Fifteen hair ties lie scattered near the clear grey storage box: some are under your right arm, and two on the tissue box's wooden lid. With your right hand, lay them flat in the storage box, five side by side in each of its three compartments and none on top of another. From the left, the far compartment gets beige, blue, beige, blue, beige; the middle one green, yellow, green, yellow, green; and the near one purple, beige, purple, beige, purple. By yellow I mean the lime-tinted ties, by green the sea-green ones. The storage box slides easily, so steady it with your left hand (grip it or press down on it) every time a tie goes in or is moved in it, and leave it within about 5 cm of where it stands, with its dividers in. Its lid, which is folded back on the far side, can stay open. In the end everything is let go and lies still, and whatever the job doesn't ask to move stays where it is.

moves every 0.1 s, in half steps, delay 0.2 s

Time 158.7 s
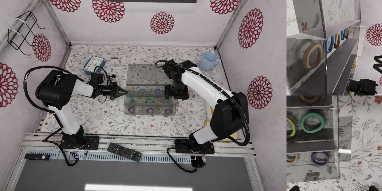C559 R550676352509600502599492494071 L479692370593535510535406503000

R594496514496478513500 L439380492505506493540
R564494516498476513500 L416374490512510487540
R527496513500478510500 L423394481511514484540
R507496513502482510500 L445410470509518482533
R495498507502488508500 L483422467510520478526
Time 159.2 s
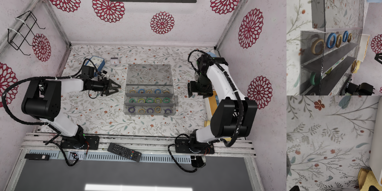C559 R576674354505600498600495493071 L466683372587546515545411512043

R495498507502492508500 L505426475513518475510
R495498507502496508500 L516428489517514474500
R495498507502496508500 L515426501521510473500
R497498507501498506500 L516426507522508475500
R497498507 L514426511524508475500
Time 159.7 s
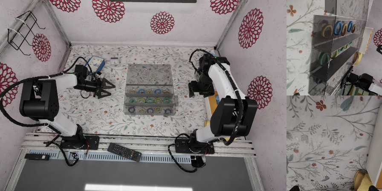C559 R576674355503600498600497499071 L460682367587548508547413514072

R499500504 L514430511522506475500
L512444508516506478500
L510464500507504482500
L508478498504504487500
L506486499500502492500
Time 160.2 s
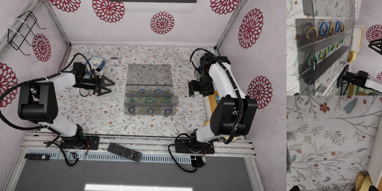C559 R576674355501600499600499500071 L461675368590542510541409506072

L504492499
hold
hold
hold
hold
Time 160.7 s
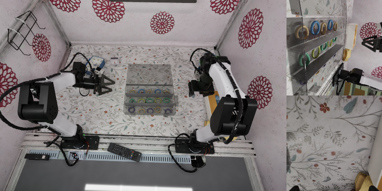C559 R576674355501600499600499500071 L462672368592537509537407504072

hold
hold
hold
hold
hold
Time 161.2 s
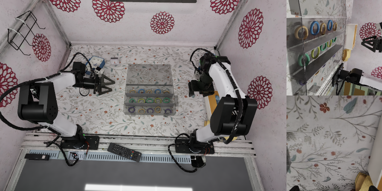C559 R576674355501600499600499500071 L462672368592537509537407505072

hold
hold
hold
hold
hold
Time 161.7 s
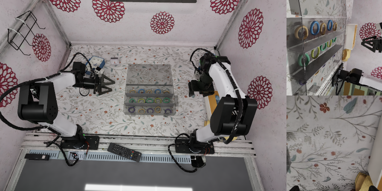C559 R576674355501600499600499500071 L462672368592537509537407505072

done
